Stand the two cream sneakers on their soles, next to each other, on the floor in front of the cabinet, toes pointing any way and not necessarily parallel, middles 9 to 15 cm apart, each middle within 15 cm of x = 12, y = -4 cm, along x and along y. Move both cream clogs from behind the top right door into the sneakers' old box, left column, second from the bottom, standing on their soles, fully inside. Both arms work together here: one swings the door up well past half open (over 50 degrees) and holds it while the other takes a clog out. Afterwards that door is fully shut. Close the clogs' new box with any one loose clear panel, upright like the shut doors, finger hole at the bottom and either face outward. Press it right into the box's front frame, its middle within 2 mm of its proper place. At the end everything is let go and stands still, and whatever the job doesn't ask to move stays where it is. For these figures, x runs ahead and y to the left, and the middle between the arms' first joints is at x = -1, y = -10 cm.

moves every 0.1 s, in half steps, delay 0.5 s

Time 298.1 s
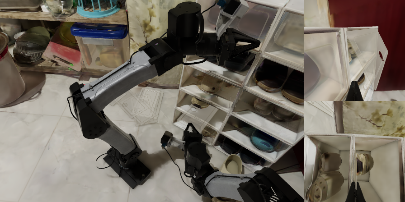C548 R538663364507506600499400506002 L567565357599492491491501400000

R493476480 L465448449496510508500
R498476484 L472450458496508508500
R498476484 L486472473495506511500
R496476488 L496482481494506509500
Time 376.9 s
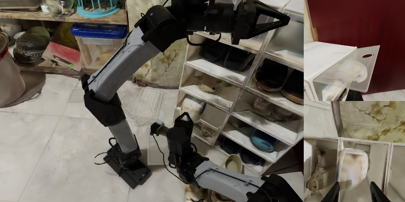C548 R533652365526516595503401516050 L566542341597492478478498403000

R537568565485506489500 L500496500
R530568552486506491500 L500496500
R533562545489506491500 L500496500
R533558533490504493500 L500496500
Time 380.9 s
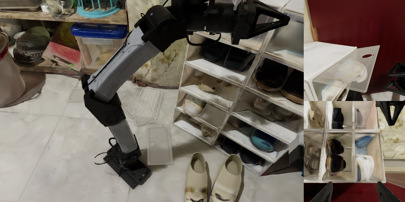C548 R585570303501503600502400503072 L566542341597492478478498403000

R487534534486494495500 L500496500
R491528531489496495500 L500496500
R493522525492496496500 L500496500
R495516516493496497500 L500496500
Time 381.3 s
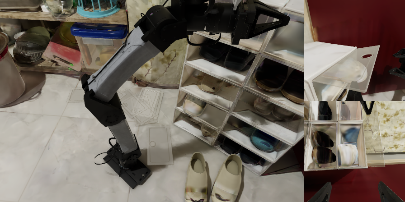C548 R592559296503497600502400497075 L566542341597492478478498403000

R497510507 L500496500
L499494498
L499496498
L500496500
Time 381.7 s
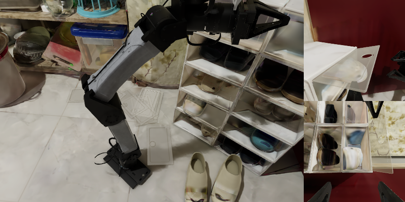C548 R590562299501502600501400502075 L566542341597492478478498403000

R503498498 L500496500
R503498498 L500496500
L500496500
L498496501
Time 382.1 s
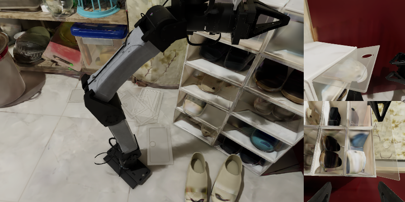C548 R589564301498505600500400505075 L566542341597492478478498403000

L500496500
L500496500
R503492528506496501500 L500496500
R505486558507490500500 L500496500
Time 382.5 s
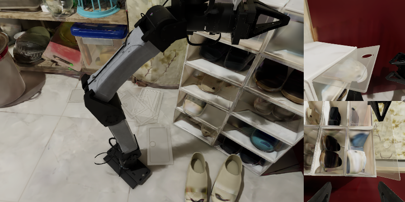C548 R589564301498505600500400505075 L566542341597492478478498403000

R502486558507488500500 L500494500
R504490574506488498500 L500494500
R509490575506490498500 L500496500
R512484558509494499500 L498494501
R514482554509496499500 L499494498
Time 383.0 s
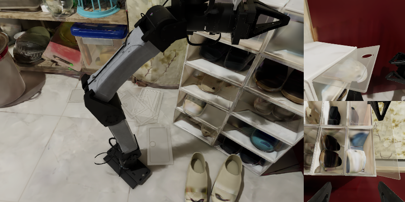C548 R590564301499504600500400504075 L566542341597492478478498403000

R511482549509496499500 L499496498
R512478541509498499500 L500496500
R509474536509500499500 L500496500
R507470530509500499500 L497494500
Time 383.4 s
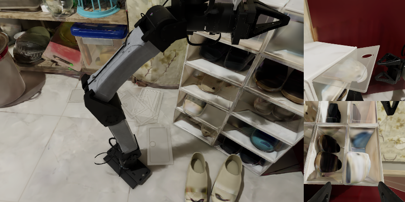C548 R594566313497506600500400506075 L566542341597492478478498403000

R505470524509500499500 L497496500
R503472515509500499500 L499496498
R502476513509500499500 L500496500
R503476515509500499500 L500496500
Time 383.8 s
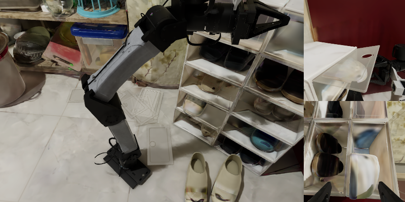C548 R596569323496509600501400509075 L566542341597492478478498403000

R504478519509500499500 L500496500
R505480521506500498500 L500496500
R504480519 L498494501
R503482515 L498496501
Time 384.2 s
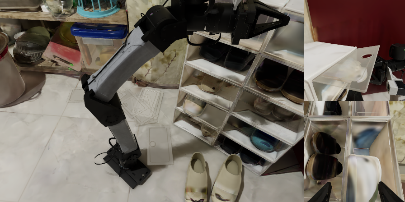C548 R597568326496509600501400509075 L566542341597492478478498403000

R501484509 L499494498
R501484504504500499493 L499496498
R501484504504500499493 L500496500
R501486504504500499486 L498496501
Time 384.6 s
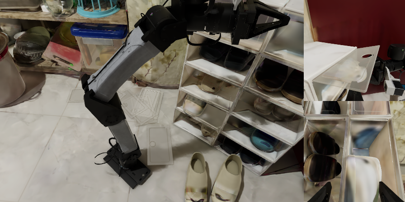C548 R598568329497508600501400508075 L566542341597492478478498403000

R501490504503500500486 L500494500
R500494503503500500486 L500496500
R500500503500500500486 L499494498
R500502503498500501486 L500496500
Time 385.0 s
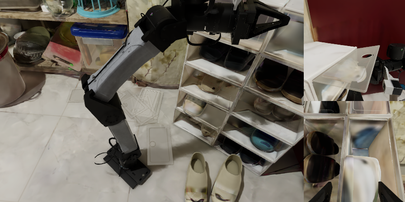C548 R598567330497507600501400507071 L566542341597492478478498403000

R500502500500500500486 L500496500
R500502500500500500493 L500496500
R500502500498500501493 L500496500
R500502500498500501493 L500496500
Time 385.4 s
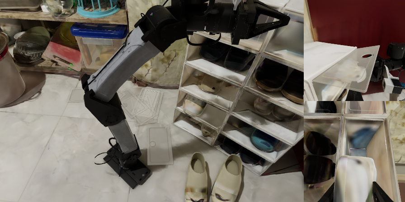C548 R598566330497505600500400505055 L566542341597492478478498403000

L500494500
L500496500
L500496500
L500496500
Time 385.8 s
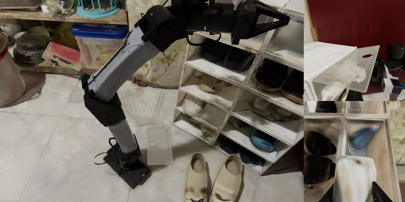C548 R598566330497505600500400505054 L566542341597492478478498403000

L500496500
L500494500
L500496500
L499496498
L500494500
L500494500
L497494500
L500496500
R494494492505504494490 L499496498
R488488484509510489490 L500496500
R481494460507514490490 L498496501
R474498437504516492490 L500496500
R472498417503516490490 L500496500
R473500411501518492490 L499494498
R477502410501522492490 L497496500
